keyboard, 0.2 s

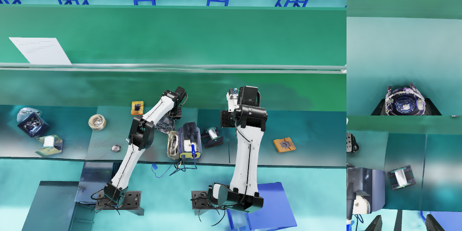R 230 669 401, -1 88 48, 100 1 1, 51. L -7 960 589, -1 99 14, 100 1 -1, 43. Camera 976, 0 85 53, 100 0 0

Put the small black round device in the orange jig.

R> x1 L> x1
